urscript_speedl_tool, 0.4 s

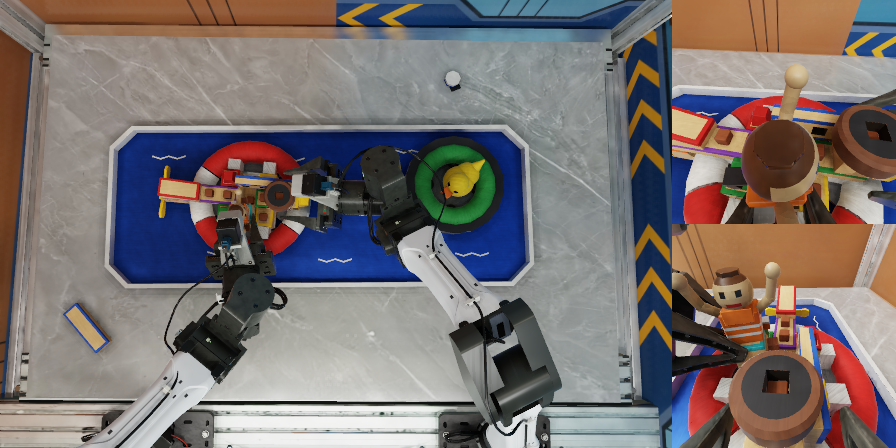R -74 765 123, -96 25 7, 7 -1 100, 73. L -151 760 76, -8 43 90, 100 0 8, 31. Camera 860, 1 100 10, 100 -1 0

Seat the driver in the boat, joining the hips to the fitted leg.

speedl(in_tool([-0.001, -0.003, -0.006, 0.00, 0.00, 0.00]), a=5) # right
rq_move(54) # right
speedl(in_tool([0.000, 0.000, 0.000, 0.00, 0.00, 0.00]), a=5) # left
rq_move(255) # left
